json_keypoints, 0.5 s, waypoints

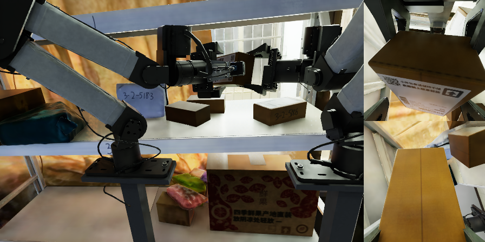R 216 -45 186, 38 93 1, -31 14 -94, 78. L 218 14 190, 81 -57 -12, -16 -2 -99, 92. Camera -414 5 278, 92 20 -34, 17 -98 -9
{"right": {"points": [170.6, -156.6, 184.5, 231.1, -52.1, 231.9, 200.7, -38.8, 139.2]}, "left": {"points": [120.7, 82.0, 203.9, 209.3, 12.3, 134.2, 227.4, 15.0, 244.9]}}

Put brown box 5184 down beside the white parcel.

{"right": {"points": [171.1, -157.0, 185.4, 230.7, -52.0, 230.3, 201.5, -39.5, 142.4]}, "left": {"points": [142.8, 65.6, 231.7, 222.3, 5.6, 144.4, 250.7, -8.6, 252.0]}}
